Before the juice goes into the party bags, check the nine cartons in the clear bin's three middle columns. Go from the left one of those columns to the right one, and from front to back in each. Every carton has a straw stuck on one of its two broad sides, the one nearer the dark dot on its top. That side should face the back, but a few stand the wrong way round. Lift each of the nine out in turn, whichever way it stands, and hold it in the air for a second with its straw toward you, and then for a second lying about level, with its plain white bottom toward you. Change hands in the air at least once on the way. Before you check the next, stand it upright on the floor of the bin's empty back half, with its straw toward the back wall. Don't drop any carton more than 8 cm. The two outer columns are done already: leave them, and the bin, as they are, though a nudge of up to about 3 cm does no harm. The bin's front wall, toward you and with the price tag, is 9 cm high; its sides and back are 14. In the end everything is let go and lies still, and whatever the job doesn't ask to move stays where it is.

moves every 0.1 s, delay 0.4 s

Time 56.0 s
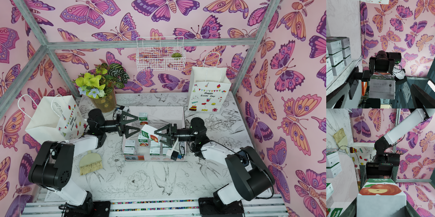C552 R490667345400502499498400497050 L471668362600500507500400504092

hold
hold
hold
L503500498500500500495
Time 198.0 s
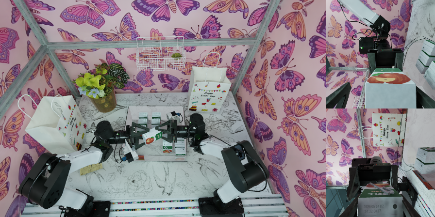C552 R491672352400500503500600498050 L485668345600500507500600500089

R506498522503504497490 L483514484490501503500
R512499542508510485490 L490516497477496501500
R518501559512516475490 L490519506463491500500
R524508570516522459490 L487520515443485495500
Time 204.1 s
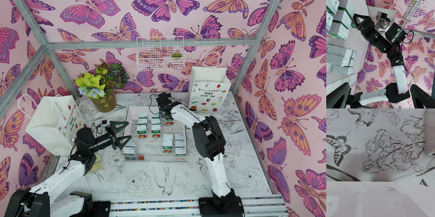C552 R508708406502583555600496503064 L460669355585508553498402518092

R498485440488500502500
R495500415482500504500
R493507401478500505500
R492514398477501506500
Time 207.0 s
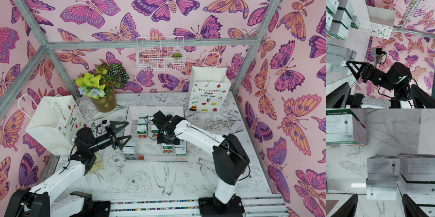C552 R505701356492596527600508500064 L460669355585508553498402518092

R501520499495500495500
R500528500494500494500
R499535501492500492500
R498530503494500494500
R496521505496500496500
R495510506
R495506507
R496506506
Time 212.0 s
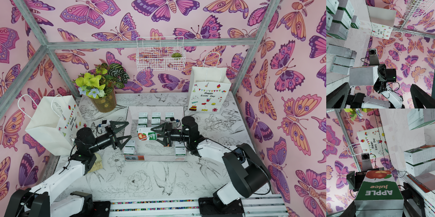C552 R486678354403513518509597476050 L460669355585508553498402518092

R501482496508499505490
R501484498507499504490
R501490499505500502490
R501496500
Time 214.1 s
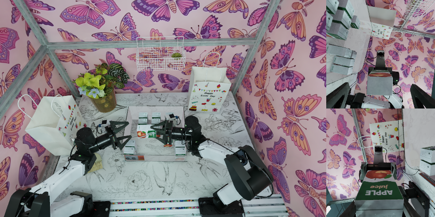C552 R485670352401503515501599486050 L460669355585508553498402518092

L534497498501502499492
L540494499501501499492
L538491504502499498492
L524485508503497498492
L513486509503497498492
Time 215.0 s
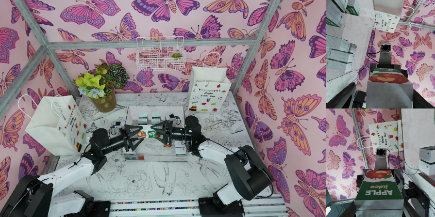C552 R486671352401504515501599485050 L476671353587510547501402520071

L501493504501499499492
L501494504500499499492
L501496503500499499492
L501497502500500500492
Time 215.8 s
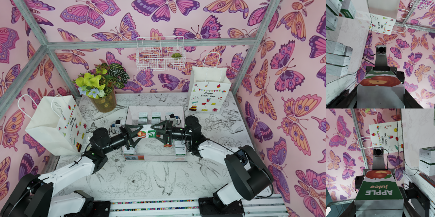C552 R486671352401504516501599485050 L476669355586508550499401517051

L500499500500499500506
R500500500500499500540 L500499500500499500490
R501500500500499500540
R513502500499499500529 L500497500
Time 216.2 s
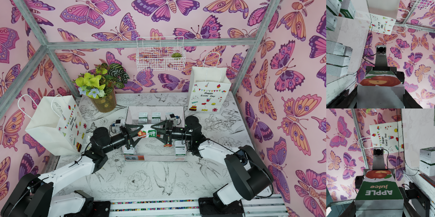C552 R486670353401503516501599485050 L476669355586508550499402517050

R524506500497499499505 L500493499503501498490
R534506500496500498500 L501491498505502499490
R538508497496499498500 L501491498507502499490
R526509494495497498500 L501491499519500507490
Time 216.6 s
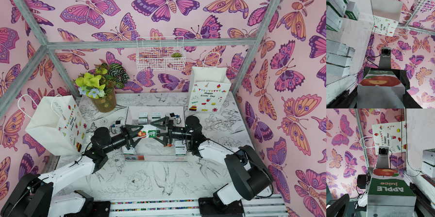C552 R486669353401501516499599488089 L476671355585511551500402521050

R515514495493496497500 L501491500531499515490
R507516498493496497500 L502493503547497527490
R507516503493496497500 L501492505560495536490
R508516509494497497500 L499492508568494545490
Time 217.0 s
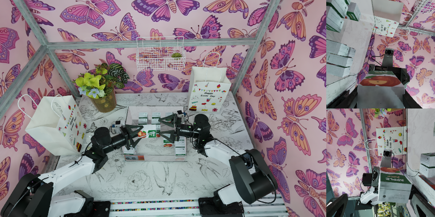C552 R496666355402499518497600492092 L476671355585511552501402520050

R508515513494497498500 L498491510572493550490
R507512513495496498500 L497491512573492554490
R507510512496496499500 L497491513573492557490
R507508511498496499500 L497490514571492560490
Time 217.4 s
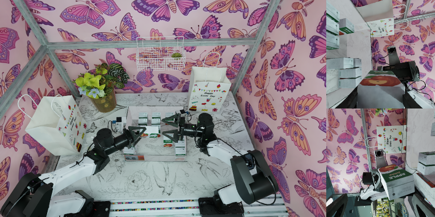C552 R499667356401499515498600494092 L478671355583512555526405482050

R506508510498496499500 L497489515570492563490
R504508506498496499500 L498490515567492565490
R503508504498496499500 L498489515565492567490
R502508501498496499500 L497488514562492569490
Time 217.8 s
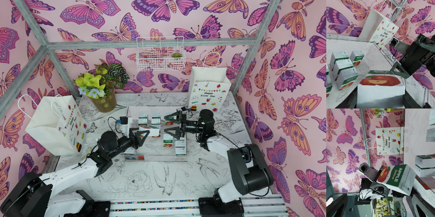C552 R501668360401499513499600494092 L480672356575514565564458436050

R502509501498496499500 L495487513560492570490
R501508501498496499500 L494487511554492566490
R501509501498497499500 L493488509548492562490
R501508501497497499500 L494489507536493546490
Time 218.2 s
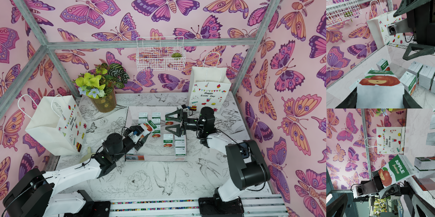C552 R502668362400499509498600498092 L481673358562516577561552440050

R502508501497497499500 L495488507526495532490
R502508502497498499500 L496487506517496518490
R502509502496498499500 L497488505511497509490
R501509502495499499500 L499488504507498503490
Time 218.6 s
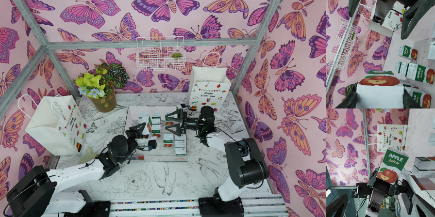C552 R502668362400498506498600502092 L480674360552516584519594471050

R501509503494499499500 L500489503505499501490
R501509503494500499500 L501489503505499500490
R501508502494500499500 L501490503504500499490
R501506501495500499500 L501491502503500499490
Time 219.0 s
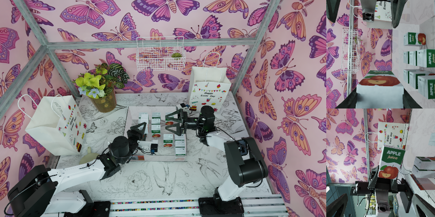C552 R502668362400498503498600505092 L479673361546514587498599485050

R501504500496500499500 L501494501
R500504500497500500500 L500496501
hold
hold
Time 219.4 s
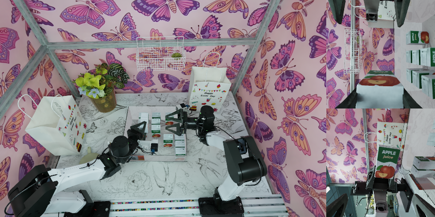C552 R502669363400498503498600503092 L479672361546513588497599487050

hold
hold
hold
hold
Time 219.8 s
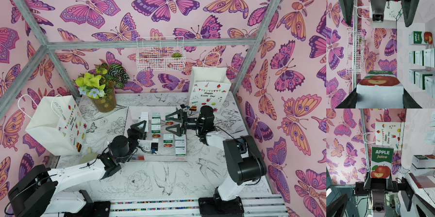C552 R503670363400499503499600499092 L479671362546511588498599489050

hold
L501501496500507499490
L502501493501513499490
L505501485501526499490
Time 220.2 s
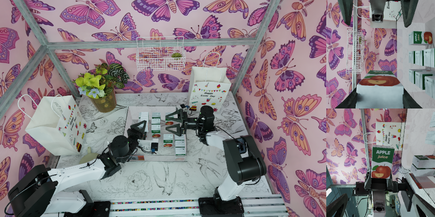C552 R502670363400498503498600500092 L479671362546511588498599489050

L506501476502537499490
L509503467503547499490
L515504459503554499490
L519506453504558499490
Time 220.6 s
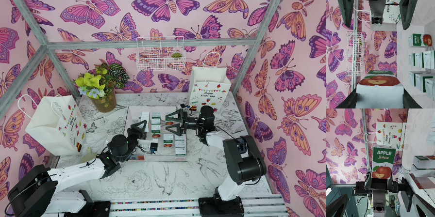C552 R502670363400498503498600501092 L480670362551511585498599489050

L520509450503560499490
L517508453503554499490
L512501457504548497490
L507497465504534497490
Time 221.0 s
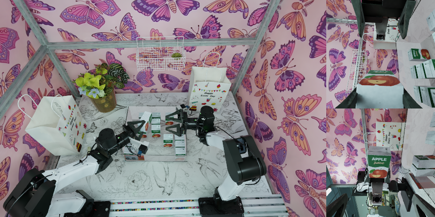C552 R503670363400498503498600500092 L479669359578507562498600492050

L503499474502523499490
L500503482499513500490
L499506489497508501490
L498509495496504502490
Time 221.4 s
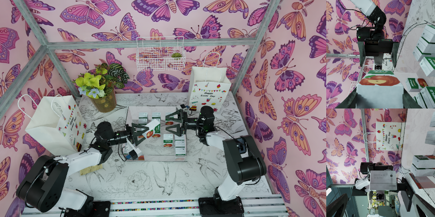C552 R503670363400498503498600500092 L484670350598503520498600496050

L498511498495502502490
L498511499494501502490
L499510500495500502490
L499507499495500502490
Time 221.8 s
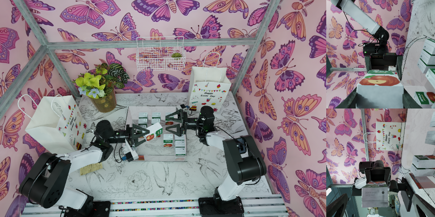C552 R503670363400498503498600500092 L485667345600500506500600502050

L500506499496500502490
L500505499497500501490
L500503499
hold
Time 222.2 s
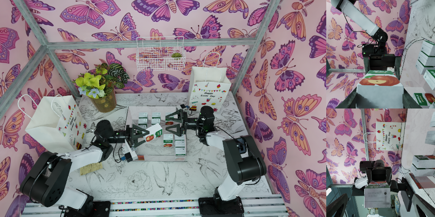C552 R503670363400498503498600500092 L485669344600501504499600500050

hold
hold
hold
hold
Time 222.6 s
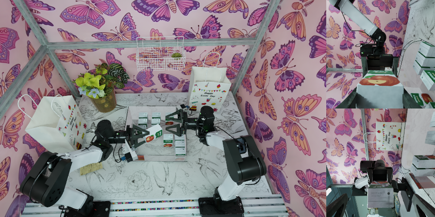C552 R503670363400498503498600500092 L485670344600502504498600497050

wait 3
R498500498500500500495
R495500496500500500495
R483501486500500500492
R473500478500500500492
R466498472502500500492
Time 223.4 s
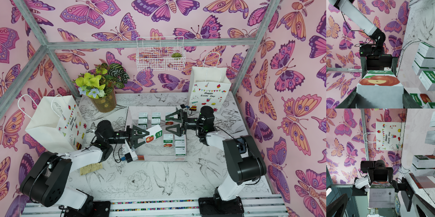C552 R503670363400498503498600500091 L485670344600502504498600497050

R468492474504501501492
R479490486504503501492
R488491495504503502492
R496492501504503502492
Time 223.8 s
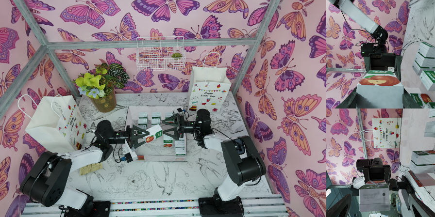C552 R497673357400500501500600496080 L485670344600502504498600497050

R498492501503503501492
R498494500502502501492
R499495500502502501492 L500498501
R499496500501502501492 L500498500
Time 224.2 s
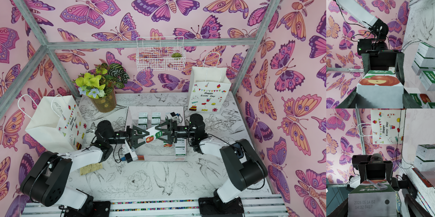C552 R491673352400500500500600497069 L484670344600502504498600496049

R499497499501501500492 L500498500
R499498499500501500492 L500497500
R499500499499500500492 L500497500
R499500499499500500492 L500498500
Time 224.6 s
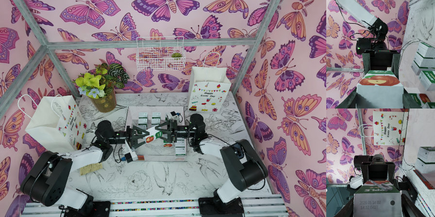C552 R491672352400499502499600500057 L485671344600502504498600496049

R499500499499500500495 L500498500
R499500499499500500495 L500498500
R499500499499500500506 L500498500
L500498501
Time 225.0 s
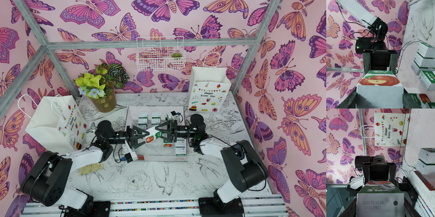C552 R490671352400499503499600500051 L485671344600502504498600496049

L500498501
R499500500500499500490 L499498500501500500540
L499498500501500500540
L490499495500500500528
R502495502503500501490 L481503490497500501505
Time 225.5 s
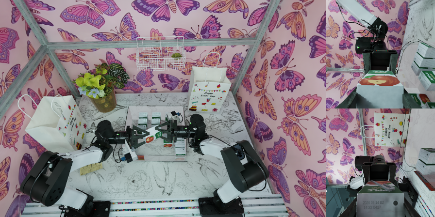C552 R490671352400499503499600500050 L484671344600502504498600496049

R503494503504500501490 L470506483496500502500
R503495504504500501490 L464511476495501502500
R505495510504501499490 L472511481493500502500
R507497516505503497490 L481512488490500502500
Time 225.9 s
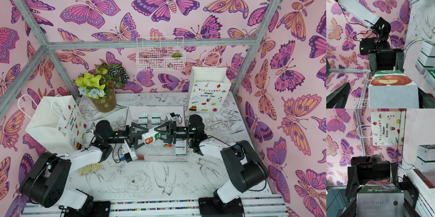C552 R490673351400500503500600496050 L483668344600500504500600501091

R513497531510509485490 L489515503476496502500
R518496543515514475490 L489519514462492502500
R523498550519520460490 L487519523441488499500
R529505551522524449490 L485518528427484495500
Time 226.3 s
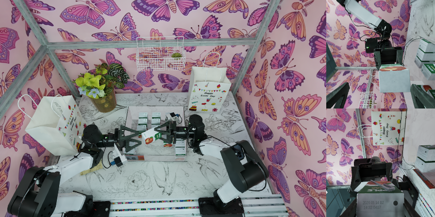C552 R490673352400501503501600497050 L474666340600499507501600505092

R533523548519524438490 L482515533416482490500
R539538547516524431490 L481513535411480486500
R538548543511521426490 L480513533409480482500
R540553541507520424490 L481514530409480479500
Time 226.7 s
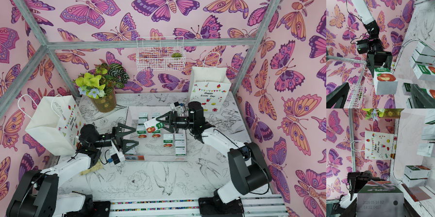C552 R493669367404521520523597510050 L471666342599501514502598478092

R539544530504517429490 L485514522410483475500
R538529520503515435490 L488514516412486473500
R534516509503512451490 L492513510414490471500
R529510504503509465490 L494512507416492470500
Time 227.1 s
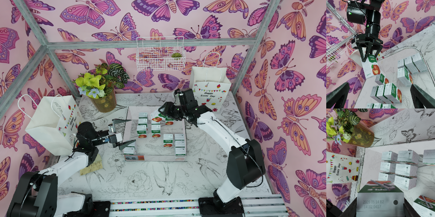C552 R499674383439564547577563514050 L465666351595504530523556420092

R525520500502506478490 L496510504418493469500
R519529502502504487490 L497509503418493469500
R512542502502503492490 L497509503419493469500
R507550503502502495490 L497509502420494469500
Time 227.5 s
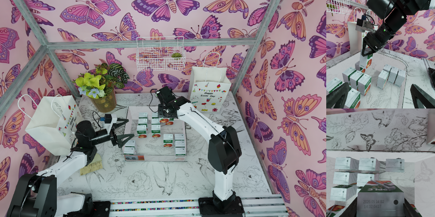C552 R503684389487584553599511506050 L463667356592506538538478410092

R503543509504501497490 L498508502429494472500
R500535515505501499490 L498507502437495476500
R499522519506501499490 L498507502454496483500
R500513521506501499490 L498507502468497489500
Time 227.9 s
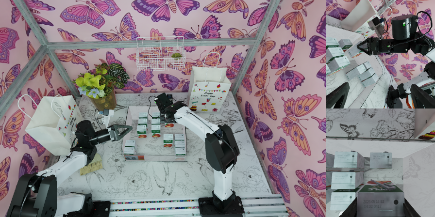C552 R509697387501586551600497503050 L462667357592506539522411461092

R501509517505501499490 L498507502480498494500
R503509512504501498490 L498507502487498497500
R505508509503502498490 L498507502491498498500
R507508506502502497490 L498507502493499499500
